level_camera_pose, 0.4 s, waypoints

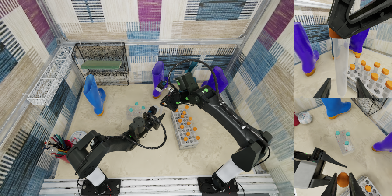R 78 602 452, -62 71 34, 48 0 88, 20. L 71 690 447, 69 4 72, 72 1 -69, 39. Camera 889, -1 78 62, 100 1 0
R519650363438571534548500588020 L518672362569504572572501431039

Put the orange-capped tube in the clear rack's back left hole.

R519651363438571534548500588014 L517672362569503573573501431040
